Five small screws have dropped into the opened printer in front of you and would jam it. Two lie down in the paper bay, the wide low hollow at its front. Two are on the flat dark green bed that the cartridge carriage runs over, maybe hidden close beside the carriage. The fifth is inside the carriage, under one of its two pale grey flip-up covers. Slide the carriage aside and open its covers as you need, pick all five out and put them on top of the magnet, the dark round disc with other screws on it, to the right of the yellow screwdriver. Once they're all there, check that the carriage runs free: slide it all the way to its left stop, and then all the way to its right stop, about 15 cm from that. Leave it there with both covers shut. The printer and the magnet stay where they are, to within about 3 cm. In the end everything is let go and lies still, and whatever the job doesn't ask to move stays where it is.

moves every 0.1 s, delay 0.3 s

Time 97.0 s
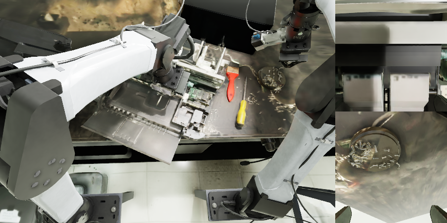C566 R605608349541591510522479595092 L502622331512594531593500462092

L494508495
L495505496
L497501499
L498498501
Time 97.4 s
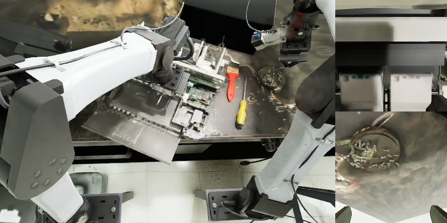C566 R605607350541591511522479595092 L502624330512595530593501462092

L499497501
L500497500
L501497500
L501497500
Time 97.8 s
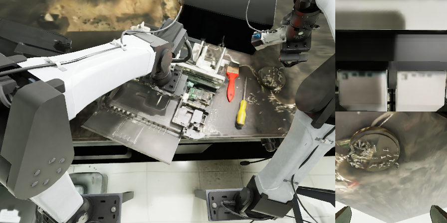C566 R605607350541591511522479595092 L500625330511595530593501463092

L501497500
L501497500
L501497500
L501497500
L501497500501500500495
L500498500501500500495
L500498500500500500492
L500498500500500500492
L500498500500500500492
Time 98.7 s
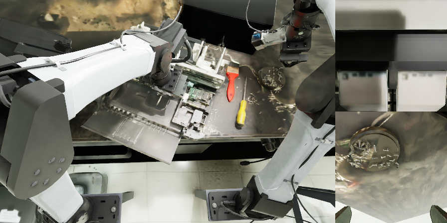C566 R605607350541591511522479595092 L500625330511595529593501463088

L500498500500500500492
L500498500500500500492
L501498500500500500492
L501498500500500500495
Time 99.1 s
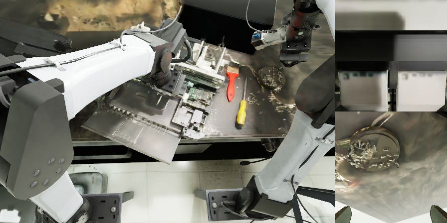C566 R605607350541591511522479595092 L500625330511595530593501463077

L501498500500500500495
L491498505500500500506
L480498509
L466498515
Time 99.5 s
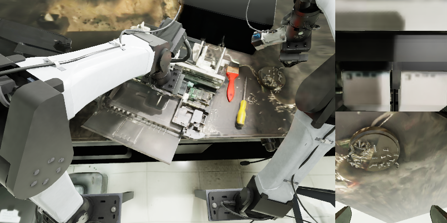C566 R605607350541591511522479595092 L500625330511595530593501463076

L451499521
L444499524
L443499525
L450499523
